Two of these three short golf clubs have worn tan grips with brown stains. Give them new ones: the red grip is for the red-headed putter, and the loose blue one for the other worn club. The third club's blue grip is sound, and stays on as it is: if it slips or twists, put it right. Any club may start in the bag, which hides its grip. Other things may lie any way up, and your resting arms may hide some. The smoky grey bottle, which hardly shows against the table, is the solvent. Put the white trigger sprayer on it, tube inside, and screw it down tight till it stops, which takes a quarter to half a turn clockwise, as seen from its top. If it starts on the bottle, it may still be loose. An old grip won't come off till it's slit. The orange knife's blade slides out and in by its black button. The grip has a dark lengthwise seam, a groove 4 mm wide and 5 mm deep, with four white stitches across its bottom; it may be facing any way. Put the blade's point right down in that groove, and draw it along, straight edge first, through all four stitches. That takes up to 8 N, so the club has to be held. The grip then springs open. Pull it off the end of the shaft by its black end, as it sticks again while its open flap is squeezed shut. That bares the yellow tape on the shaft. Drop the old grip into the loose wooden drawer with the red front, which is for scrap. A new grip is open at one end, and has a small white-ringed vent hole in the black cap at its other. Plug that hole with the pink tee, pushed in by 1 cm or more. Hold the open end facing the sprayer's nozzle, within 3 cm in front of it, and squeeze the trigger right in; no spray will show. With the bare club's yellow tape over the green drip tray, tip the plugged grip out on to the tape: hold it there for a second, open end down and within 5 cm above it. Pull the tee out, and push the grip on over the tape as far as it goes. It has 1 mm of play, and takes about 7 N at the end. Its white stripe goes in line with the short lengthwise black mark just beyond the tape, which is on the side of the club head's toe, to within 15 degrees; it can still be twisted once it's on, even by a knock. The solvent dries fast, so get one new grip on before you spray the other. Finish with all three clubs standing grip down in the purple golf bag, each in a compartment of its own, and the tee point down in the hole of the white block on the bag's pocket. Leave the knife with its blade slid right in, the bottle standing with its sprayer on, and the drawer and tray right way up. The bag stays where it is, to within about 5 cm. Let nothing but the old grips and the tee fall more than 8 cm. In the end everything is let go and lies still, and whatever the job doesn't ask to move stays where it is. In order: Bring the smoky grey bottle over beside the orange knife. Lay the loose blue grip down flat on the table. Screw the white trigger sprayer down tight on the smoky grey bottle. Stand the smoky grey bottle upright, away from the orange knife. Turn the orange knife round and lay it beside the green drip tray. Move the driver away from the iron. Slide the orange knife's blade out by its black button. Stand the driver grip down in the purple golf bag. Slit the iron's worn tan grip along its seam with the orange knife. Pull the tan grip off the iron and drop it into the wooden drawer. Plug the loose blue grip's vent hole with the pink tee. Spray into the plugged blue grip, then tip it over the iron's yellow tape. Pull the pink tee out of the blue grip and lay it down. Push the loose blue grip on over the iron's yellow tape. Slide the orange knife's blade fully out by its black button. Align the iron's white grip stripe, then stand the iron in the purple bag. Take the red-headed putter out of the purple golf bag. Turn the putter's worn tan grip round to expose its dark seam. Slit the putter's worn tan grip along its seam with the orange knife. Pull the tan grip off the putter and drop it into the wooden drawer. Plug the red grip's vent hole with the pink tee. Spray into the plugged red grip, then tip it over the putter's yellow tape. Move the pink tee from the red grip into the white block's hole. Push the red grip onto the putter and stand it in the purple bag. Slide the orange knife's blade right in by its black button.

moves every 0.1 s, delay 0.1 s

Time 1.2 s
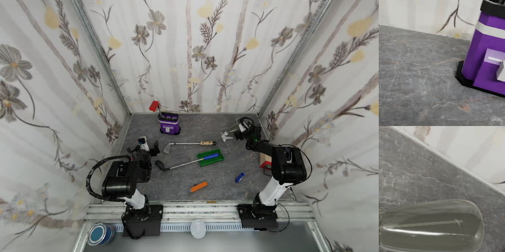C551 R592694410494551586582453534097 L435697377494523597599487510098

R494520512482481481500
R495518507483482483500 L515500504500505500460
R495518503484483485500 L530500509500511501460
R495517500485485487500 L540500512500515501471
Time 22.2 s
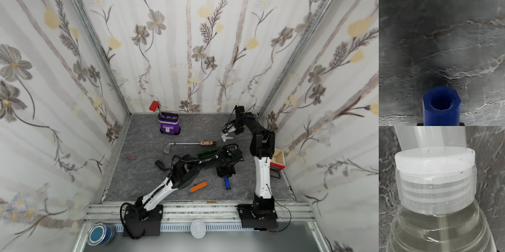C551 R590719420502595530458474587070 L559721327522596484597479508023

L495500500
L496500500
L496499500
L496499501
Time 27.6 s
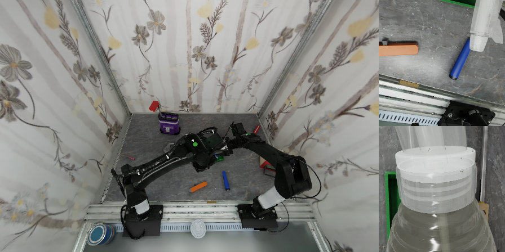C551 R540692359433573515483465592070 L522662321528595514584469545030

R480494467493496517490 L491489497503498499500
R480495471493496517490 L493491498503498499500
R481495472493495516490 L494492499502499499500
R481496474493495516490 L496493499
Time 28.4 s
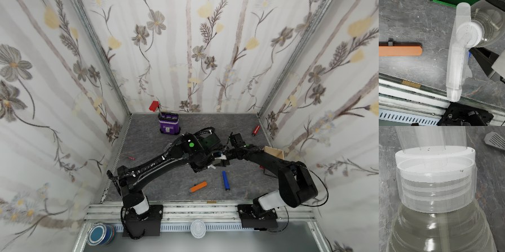C551 R532695344419559501484476596070 L519661321527595515583469546030

R485497476492494516490 L499493499502500498500
R486498475491493515490 L499493498502500498500
R487499475491493515490 L499493499502500498500
R489498476491493514490 L498493499502500498500
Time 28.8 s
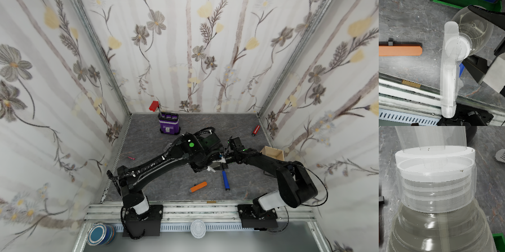C551 R529695338413550494482480596070 L519661321527595515583469547030

R491500477490494513490 L498493499502500498500
R492499479491494511490 L498493499502500498500
R494498484493495509490 L499493499503501498500
R495498485494495508490 L499493499502501498500
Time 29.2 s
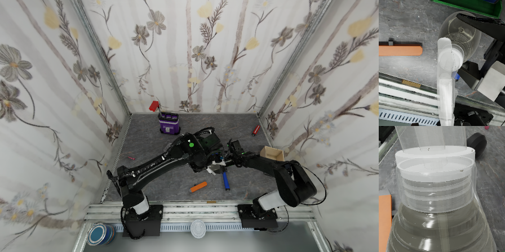C551 R528696334410542488480484597070 L519661321527595515583469547030

R496499484493495508490 L499493499
R496500483493495508490 L499493499
R496501482493495507490 L499493499502501498500
R497500484493496507490 L499493499502501498500
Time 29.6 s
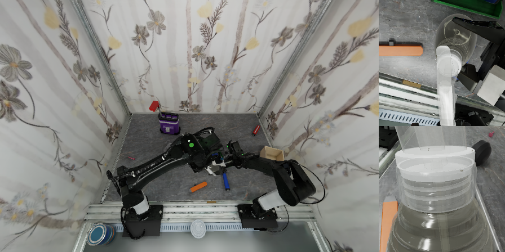C551 R527696332409539485478486597070 L519661321527595515583469547030

R497499486494496506490 L499493499
R498499487494497505490 L499493499
R498499489495497505490 L499493499
R499499489495497504490 L499493499
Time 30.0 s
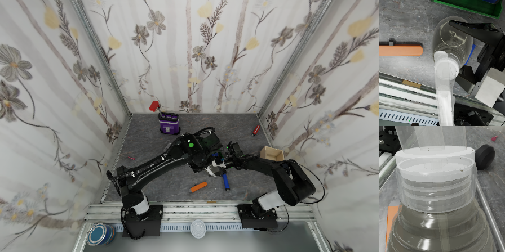C551 R527696330408536484478487597070 L519661321528595516582468547030

R499499490496497504490 L499495499
R499499490496497504490 L499495500
R499499490496497504490 L500495500
R499499490496497503490 L499495500
R499500491495497503490 L500495499
R499500491495497503490 L500495499
R499500490495497503490 L500495499
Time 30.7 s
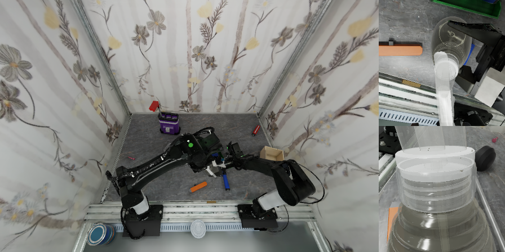C551 R527696330408536483478487597070 L519661321528595516582468547030

R499499491496497503490 L499495500
R499498491496497504490 L499495500
R499498491496497504490 L499495500
R499498491496497503490 L500496500
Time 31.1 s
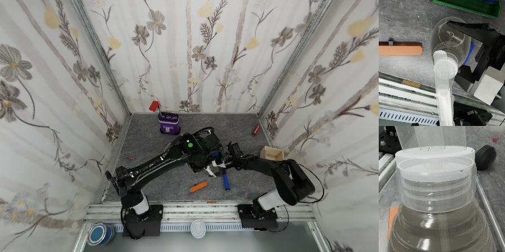C551 R527696330408536483478488597070 L519660321528595516582468547030

R499499491496497503490 L500497500
R499499491496497503490 L500496500
R499498491497497503490 L500496500
R499498491497497503490 L500497500
R499498491497497503490 L500496500
R499498491497497503490 L500496500
R499498492497497503490 L500497500
R499499492497498503490 L500496500
R500500494497499502490 L500496500
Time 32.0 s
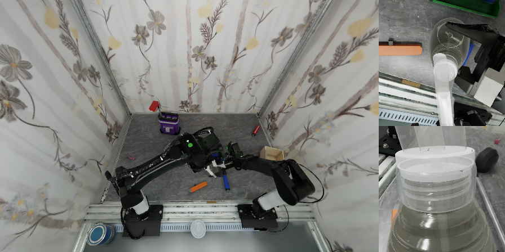C551 R526696329408534482477489597070 L519660321528595516582468547030

R500501495498499502490 L500497500
R500500496 L500496500
R500500497 L500496500
R500500497 L500497500
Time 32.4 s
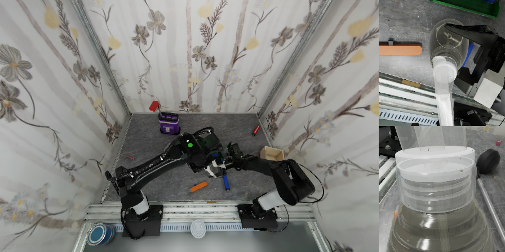C551 R527696329408534481476489596070 L519660321528595516582468547030

R500500497 L500496500
R500500497 L500496500
R500500497 L500496500
R500500497 L500496500
R500500497 L500496500
L500496500
L500497500
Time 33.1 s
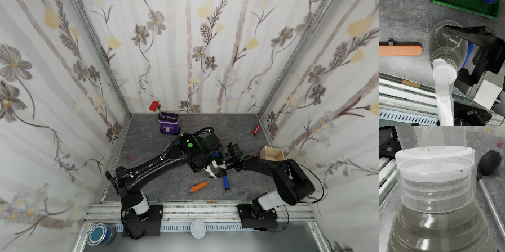C551 R527696328408533480476490597070 L519660321528595516582468547030

L501497500
L501498500
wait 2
L505509502500495499500
L508517504499491498500
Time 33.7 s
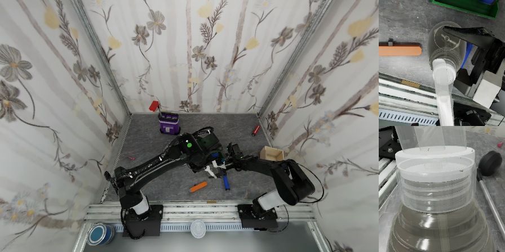C551 R526696328407532480476490597070 L519660321528594517582467547030

L510523505498489497500
L510519506498490497500
L511514506499492496500
L511512506500494496500
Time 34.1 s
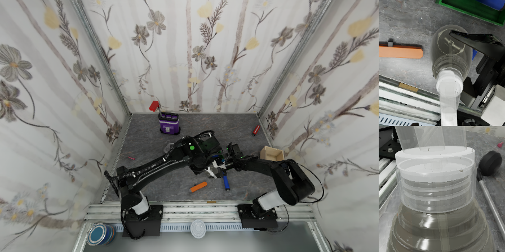C551 R526696328407532480476490597070 L520665322527595517578468554030

L509514505500495497500
L508512505500496498500
L508510504500497498500
L507509504
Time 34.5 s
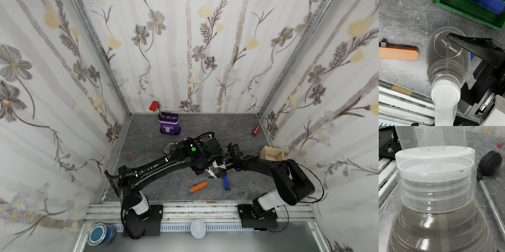C551 R526696328407532480476490597070 L521668323528594518575466557030

L506512503
L506514503
L505511503
L505509503
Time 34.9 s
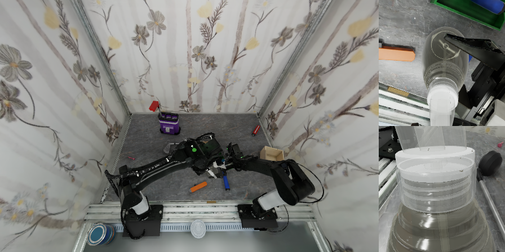C551 R526696328407532480476490597069 L522671323529594519575466557030

L504507502
L503507502
L503507502
L502507501
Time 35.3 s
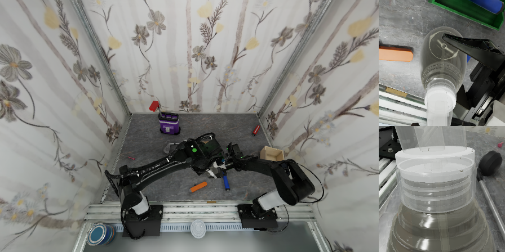C551 R526696328407532480476490597069 L523670323529594519575465557030

L502507501
L502507501
L502507501
L502507502
L502506501
L502505501
L502505501
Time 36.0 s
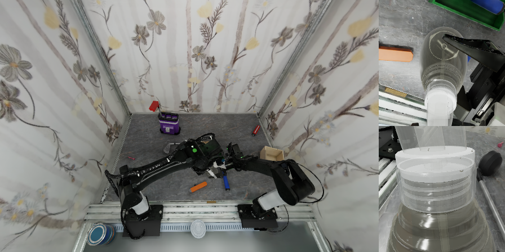C551 R526696328407532480476490597069 L523671323530594519574465557030

L502505501
L501505501
L501505501
L501505501
L501505501
L501505501
L501505501
L501504501
L501504501
L501503501
L501503500
L501503500
L501503501
L501503500
L501503500
L500503500
L501503501
L500503501
L501502500
L501502500
L501502500500500501470
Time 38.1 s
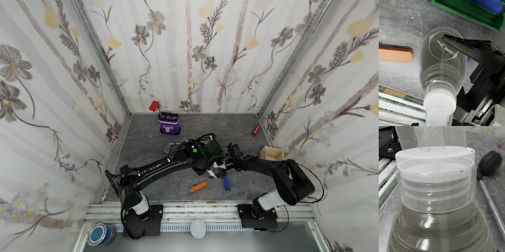C551 R526696328407532480476490597069 L523672323529594519574465558030

L500502500500500501470
L501502501500500500486
L501502501500501501486
L501502501500501501486
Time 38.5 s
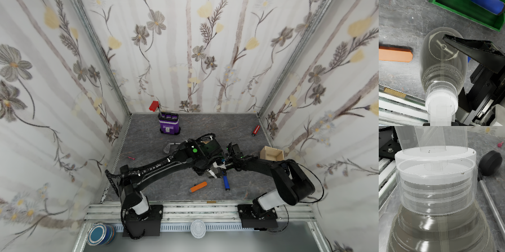C551 R527696328408533480476490597069 L523672323529594519574465558014

L501502501
L501502501
L501502501
L501502500
L501502500
L501502501
L501502501
L501502500
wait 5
L500501500506518504490
L500501500511536508490
L500501500511535508490
R499499497 L500500498509530507490
R499498494497498501490 L500499496507525505490
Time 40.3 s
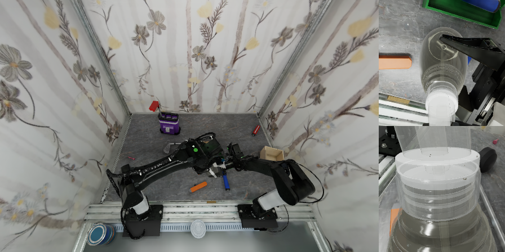C551 R527697330408534483478487597069 L523672325529594520581465546015

R499498494497498501490 L500498495506521504490
R499498494496498501490 L499498495505518504490
R499497494496498501490 L499498494504516504490
R499498494496498501490 L498498494503515503490
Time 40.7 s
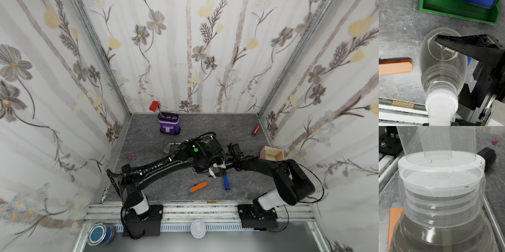C551 R527697330408534483478487597069 L524672325529593520584465541015

R499498494496498501490 L499498494503514503490
R499498494496498501490 L499498494503514503490
R499498494496498501490 L499498494503514503490
R499498494496498501490 L499498494503514503490
R499498494496498501490 L499498494503514503490
R499497494497498501490 L499498494503514503490
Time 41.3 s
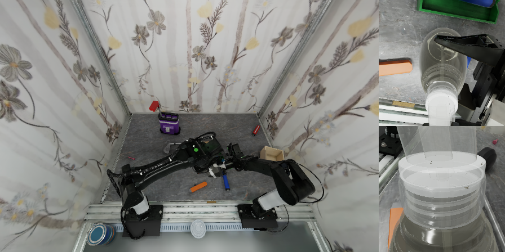C551 R527697330408534483478487597069 L524673325529593520585465540015

R499497495497498502490 L498498495503514503490
R499497496497498502490 L498498495503513503490
R499497497498499502490 L498498496503511502490
R499497498 L499497497503508502490
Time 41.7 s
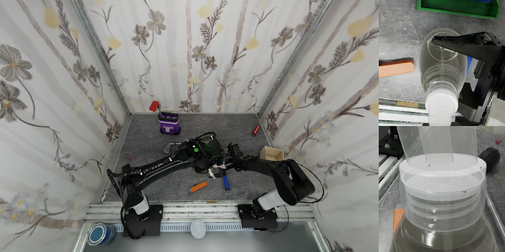C551 R527697328408534481476490597068 L524673324529594519588466533015

R499497501 L499497499502505501490
R499497501 L499497499502504501490
R499497501 L499497499502504500490
R499497501 L499497499502504500490
R499497501 L499497499502504500490
R499497501 L499497499502504500490
R499497501 L499497499502504500490
R500498501 L498497499502504500490
R500498501 L498497499502504501490
R500498501 L498497499501504501490
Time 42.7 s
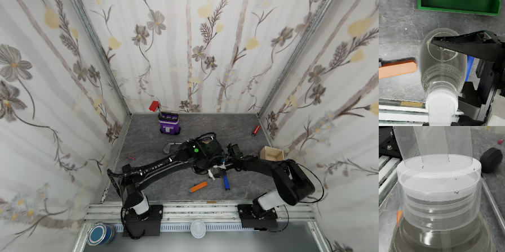C551 R527697328408534481476490597067 L523673324529594519589467532015

R500498501 L498497499507521504490
R500498501 L499497499513539508490
L499497499512537507490
L500497498510531506490
R500500497 L500497497507524504490
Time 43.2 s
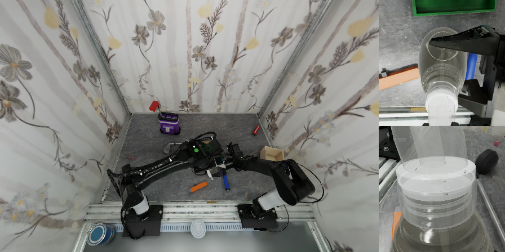C551 R526696329407533482478489597067 L523673325528594520594469516015

R500501496 L500497496505520503490
R501501496 L500498496505518503490
R501501496 L500498496504517502490
R501501496 L500497496504517502490
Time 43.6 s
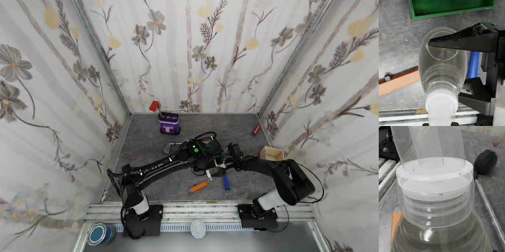C551 R526696329407533482478489597067 L523673325528594520595470512015

R501501496 L500498496504516502490
R501501496 L500498496504516502490
R501501496 L500498496504516502490
R501501496 L500498496504516502490
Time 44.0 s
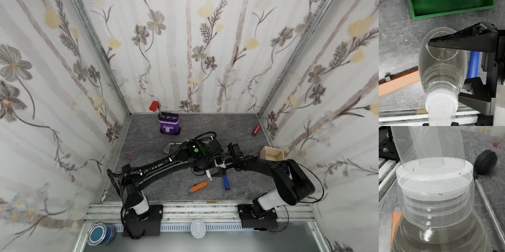C551 R526696329407533482478490597067 L523673325528594520595470511015

R500501496 L500498496504516502490
R500501497 L500497496504516502490
R500501497 L500498497504515502490
R500501498 L500498497504515502490
